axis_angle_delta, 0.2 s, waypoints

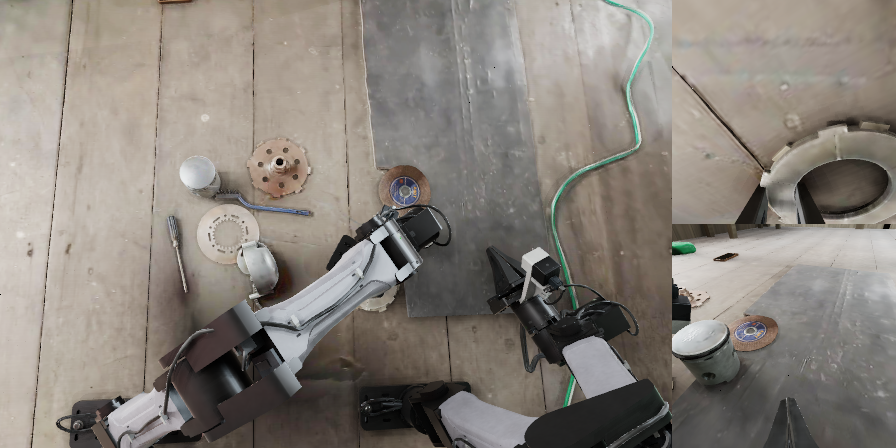R 257 -362 73, 87 40 -29, 42 -91 1, 0. L 232 -125 4, -4 1 -100, -49 -87 1, 21. Camera 175 9 768, 19 -13 -97, -2 -99 13

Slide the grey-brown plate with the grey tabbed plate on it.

right position: 0.0 0.1 0.0; rotation: -0.60 -0.04 0.80 0.8
left position: 1.3 0.1 0.4; rotation: 0.04 -0.90 -0.44 1.9; gripper: 1.1
